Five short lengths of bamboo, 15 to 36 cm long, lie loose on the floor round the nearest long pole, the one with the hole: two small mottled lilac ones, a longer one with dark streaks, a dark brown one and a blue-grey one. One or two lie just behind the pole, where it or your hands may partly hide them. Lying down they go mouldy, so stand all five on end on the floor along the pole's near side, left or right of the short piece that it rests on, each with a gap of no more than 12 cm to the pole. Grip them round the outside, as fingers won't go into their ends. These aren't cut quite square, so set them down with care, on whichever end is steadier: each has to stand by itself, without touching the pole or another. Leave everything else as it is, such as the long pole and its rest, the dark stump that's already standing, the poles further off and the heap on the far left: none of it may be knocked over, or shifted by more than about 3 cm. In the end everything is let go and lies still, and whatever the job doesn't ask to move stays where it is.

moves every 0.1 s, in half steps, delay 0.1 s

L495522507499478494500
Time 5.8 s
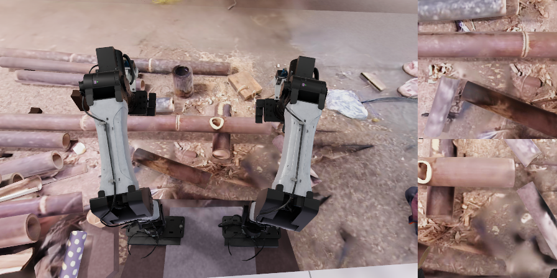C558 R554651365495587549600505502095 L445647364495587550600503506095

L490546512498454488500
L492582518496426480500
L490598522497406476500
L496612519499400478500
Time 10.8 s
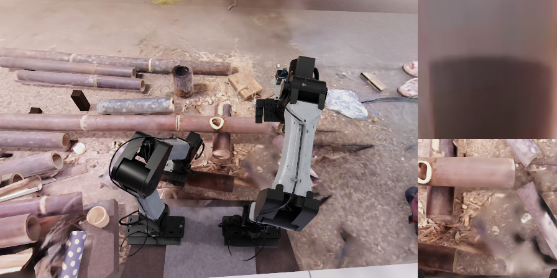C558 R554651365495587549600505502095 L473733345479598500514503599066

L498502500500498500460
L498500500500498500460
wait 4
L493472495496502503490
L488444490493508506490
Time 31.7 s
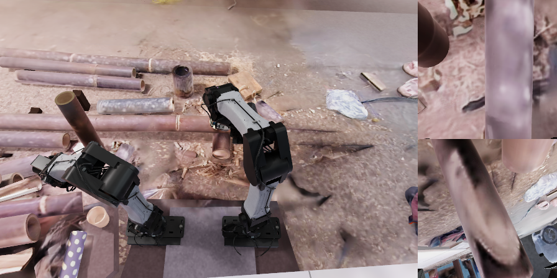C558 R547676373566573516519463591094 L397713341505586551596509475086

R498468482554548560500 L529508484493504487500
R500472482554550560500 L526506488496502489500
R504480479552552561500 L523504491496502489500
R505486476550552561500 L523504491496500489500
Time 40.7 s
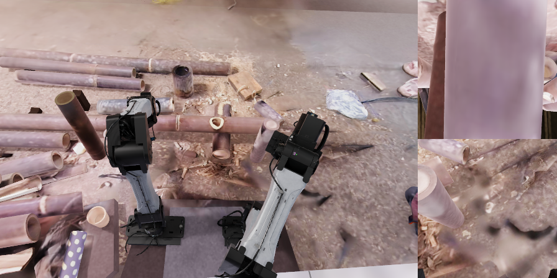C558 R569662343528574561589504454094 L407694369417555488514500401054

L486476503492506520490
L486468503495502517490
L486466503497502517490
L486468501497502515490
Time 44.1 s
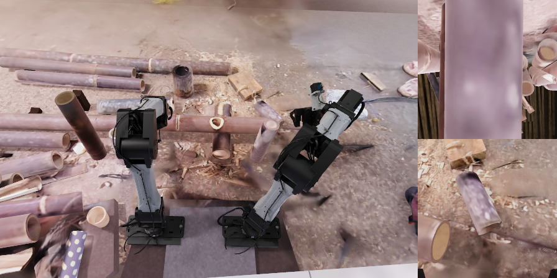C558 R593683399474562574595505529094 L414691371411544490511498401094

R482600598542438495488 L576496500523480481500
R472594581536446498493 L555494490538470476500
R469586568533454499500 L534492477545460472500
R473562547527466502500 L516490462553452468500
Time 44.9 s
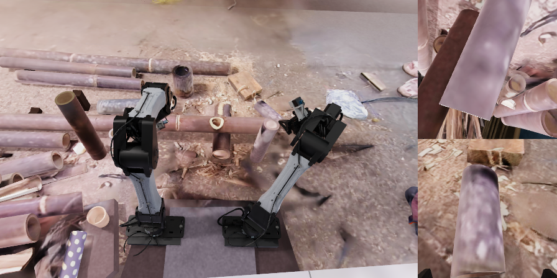C558 R589713417448550569578495562083 L422682367423564491540536416094

R489490504508494509500 L516504460561446459500
R486494501506494509500 L516508460559446459500
R486496501504494509500 L515508464561446459500
R488498501502496508500 L513504465559450461500
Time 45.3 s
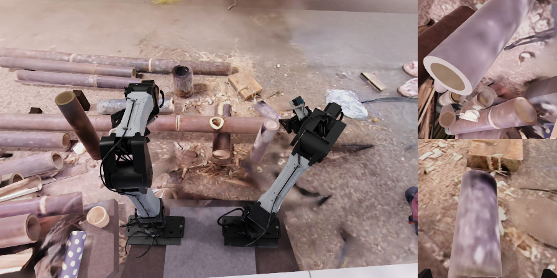C558 R589712418447548570577493563083 L422679359434575494562549438094

R492502500501496506500 L511502467558452463500
R496502499 L513502475550458467500
L512502481545464470500
L512506489536472476500
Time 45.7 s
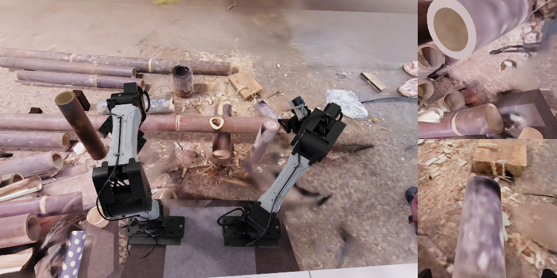C558 R587712419444545570576494565083 L421677349446584502581552472094

L511508492529478482500
L511510502519486486500
L510512510514492487500
L509514514510496490500
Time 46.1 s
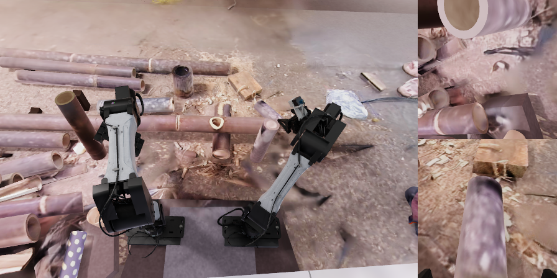C558 R587712418444545569576495565083 L422676345450586506585550485094

L509514514510496490500
L509514514508496490500
L509512514508496490500
L509510512507498492500
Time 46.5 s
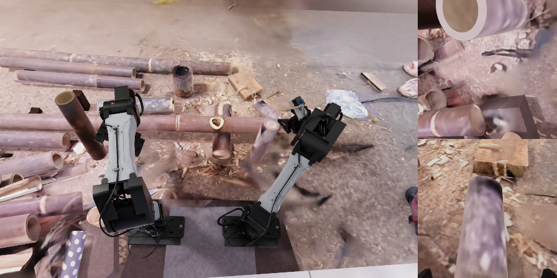C558 R587712418444545569576495565083 L422677346452587507586549487094

L506508509505498495500
L503506505
hold
hold
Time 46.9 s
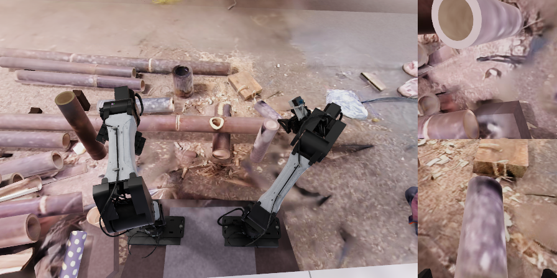C558 R587712418444545569576495565083 L423678347454588509588547490094

hold
hold
R495514503500502500509
R488528509500502500509
R477552515500502500506
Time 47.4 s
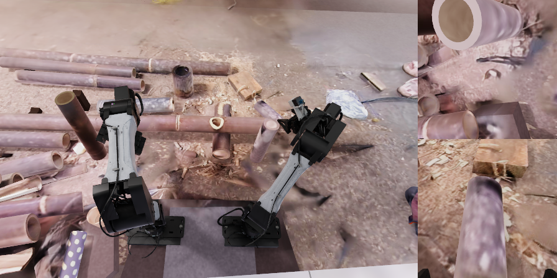C558 R587712419444545570576494565088 L423678347454588509588547490094

R463576520
R461586529
R471582535
R485566536
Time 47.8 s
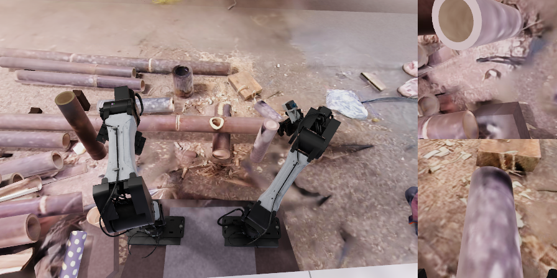C558 R582722422442544569575496566091 L423678347454588509588547490094

R495550534501506496500
R503530532503506495500
R504516528503506495500
R505506522503504495500
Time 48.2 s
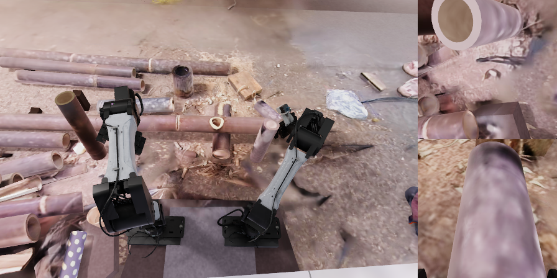C558 R580731425443545569576497565091 L423678347454588509588547490094

R501504514
R500504510
R500504508
R497504507500502498460
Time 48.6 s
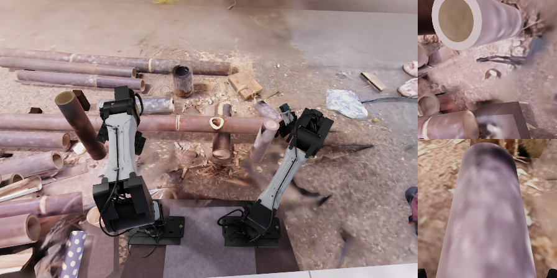C558 R581731426444545570576495565091 L423678347454588509588547490094

R497504507500502498460
R497504505500502498460
R498504502500502498460
R498504500500500500460
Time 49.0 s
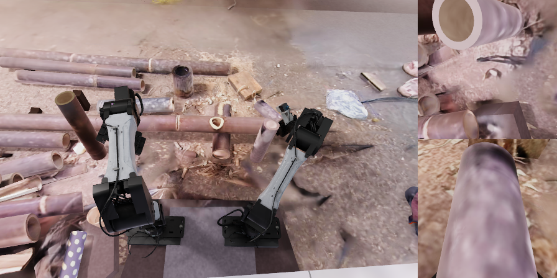C558 R581731427445545570576494564061 L423678347454588509588547490094

R500504498498500500460
R500504498
R499504496
R499504496
R499504496
R500504498
R500504498
R500504498
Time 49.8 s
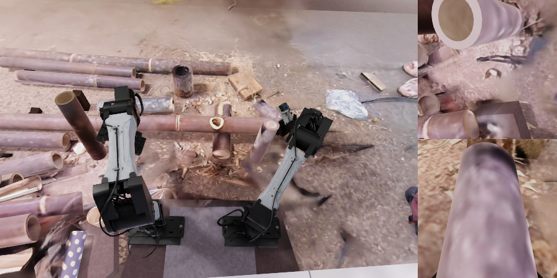C558 R581731427445545570577494564061 L423678347454588508588547490094

R499504496
R499504496
R499504496
R499504496
R499504496
R499504496
R496482493493504504490
R496460489485506507490
R497422484463524518490
R500384482444540526490
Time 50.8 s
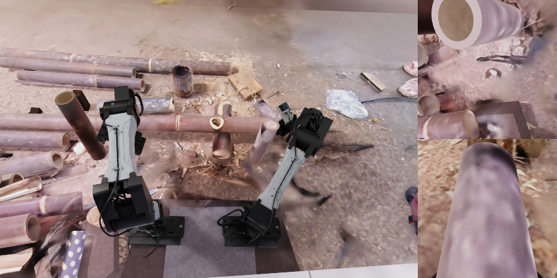C558 R580731427445547569577498563061 L423678347454588508588547489094

R489340496441552529490
R479304515448558525490
R441290521458554523490
R411292515464548522490
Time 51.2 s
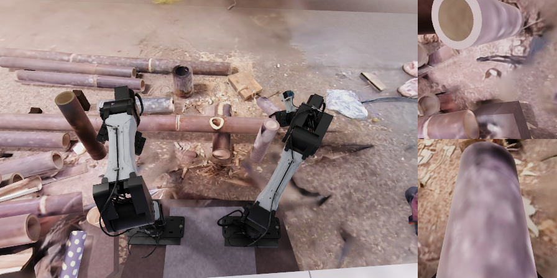C558 R578717424453562562588527540061 L423678347454588508588547489094

R381324490467540525490
R368350473465536526490
R365374451465532526490
R365384441466528523490
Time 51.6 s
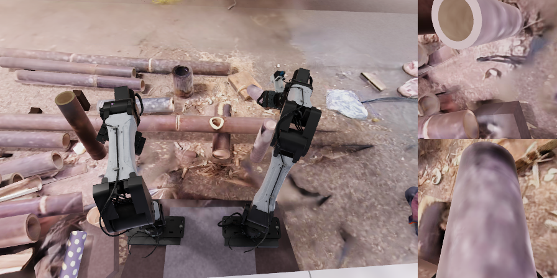C558 R558698421455571554589543517061 L423678347454588508588547489094

R367388430468526523490
R369396419470526521490
R373408404465526520490
R375420393463526518490
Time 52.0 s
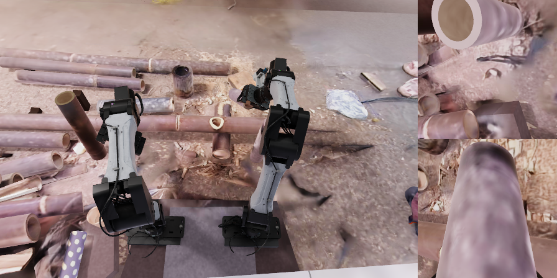C558 R535688409452578540585553498061 L423678347454588508588547489094

R384432385459528517490
R389440380456532515490
R395452379453538512490
R399462380451542508490
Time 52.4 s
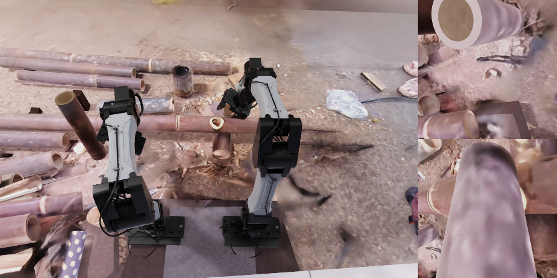C558 R516683392451583525581555479061 L423678347454588508588547489094

R401486398451546502490
R404506414451550498490
R410542441455550491490
R415568463456550487490
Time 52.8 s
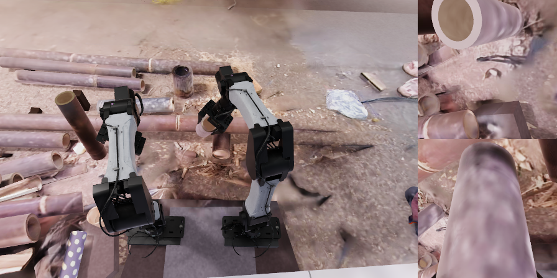C558 R497684370455589505576541449061 L423678347454588508588547489094

R427590485464542485490
R438602499472536485490
R461582500483526489490
R478558501492518491490
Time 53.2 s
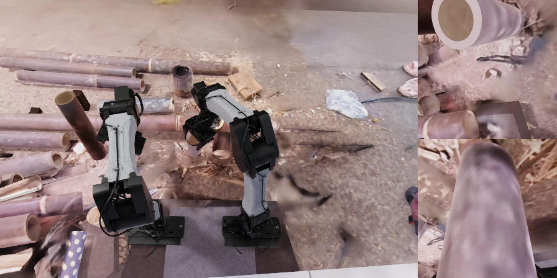C558 R486701363465593488570517430061 L423678347454588508588547489094

R487524507502512498490
R490502512506508501490
R490490512509506504490
R492488512509504504490
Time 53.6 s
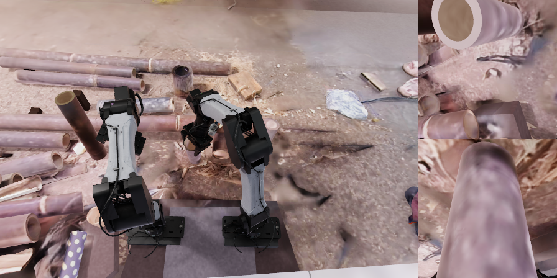C558 R485707362469594486566511426061 L423678347454588508588547489094

R492488510507504505490
R493488508507502505490
R493488508507502505490
R495488505507500503490
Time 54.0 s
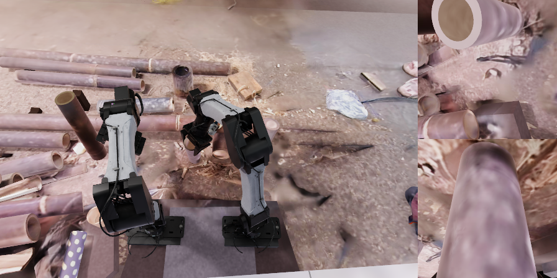C558 R485708362468594487566512425061 L423678347454588508588547489094

R495486503505500503490
R496484503
R498486502
R500490502
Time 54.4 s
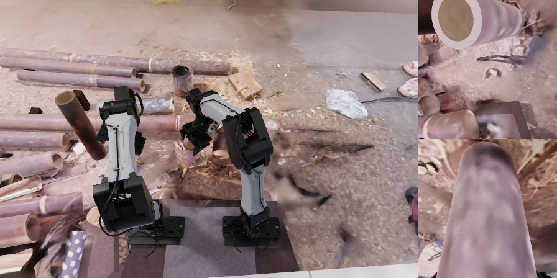C558 R484707363467594488565513425061 L423678347454588508588547489094

R500496502
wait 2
R500510500
R500522498502500500490
R500530498
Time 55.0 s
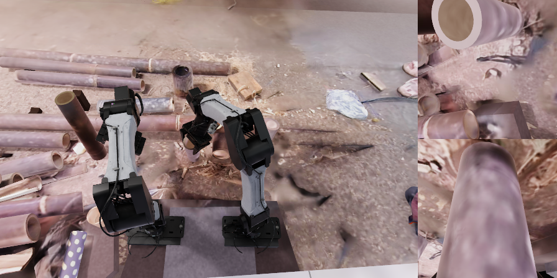C558 R484706363467594490565515426061 L423678347454588508588547489094

R499536496
R498530500504500499490
R496530501
R498526500 L499496533514480499500
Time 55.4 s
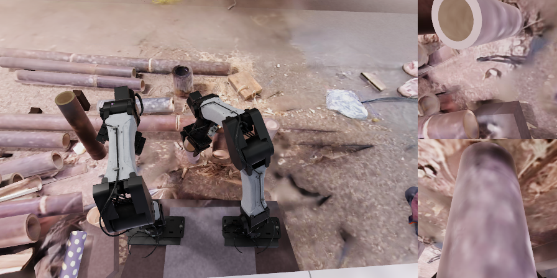C558 R484710362467594490565515426061 L423678347454588508588547489094

R498522502 L498490566530460498500
R500520500 L498488615550434496500
R500520500 L500486647564418495500
R500520500502500498534 L504492663570414491500
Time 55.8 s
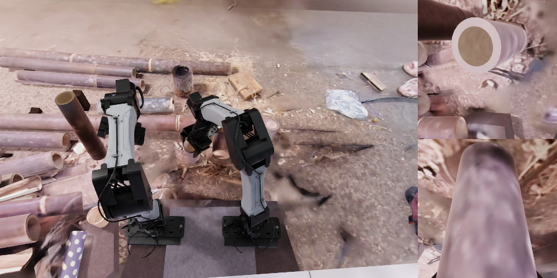C558 R484711362466594491565516426061 L423678357454588509588545512094

R500520500502500498534 L506498662570416491500
R510502498499498496530 L505506652567418488500
R521478494495498495500 L507512648565420488500
R534454487490496492500 L507522642565420486500
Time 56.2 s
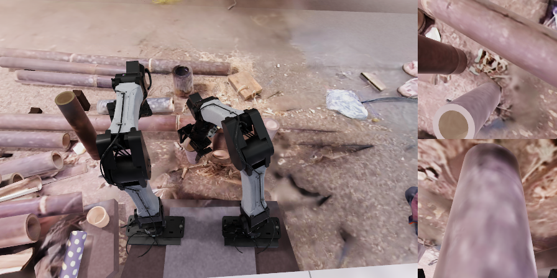C558 R484712362466594491565517426093 L425681382453586517577531556094

R543432483488494490500 L507530638562420485500
R549414510501490494500 L505540630562420483500
R552404532514488497500 L504546626562420483500
R573410536524488499500 L505554620561422481500
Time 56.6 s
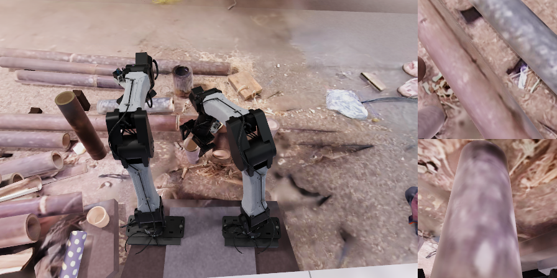C558 R486704362468594489567514427094 L427687401452585521555511583094

R595418525530488498500 L506560617559424479500
R602430509528492496500 L509568609557428480500
R597444502525494495500 L509572602553432481500
R575466496517496494500 L511570583544442485500
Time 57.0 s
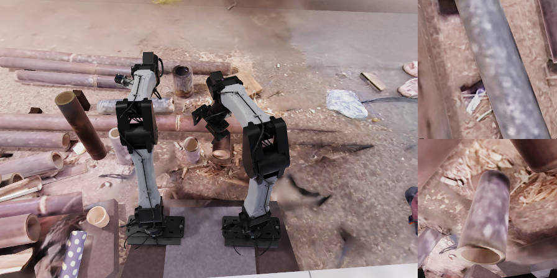C558 R500689370466594506567529432094 L428700421452584525517481597094

R558480496511498494500 L513564573538452486500
R538492494503498495500 L511550553527466490500
R521498494 L510540539519476494500
R513502493 L507524525512484499500
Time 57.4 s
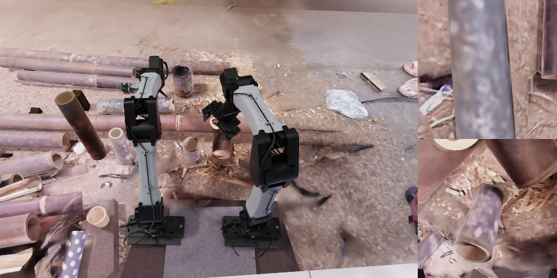C558 R507685371467593513567533434094 L430710432453584528493466594094

R511502494 L507514515508492500500
R511502494 L506506509505496503500
R511502494 L506506507
R509502496 L507506505
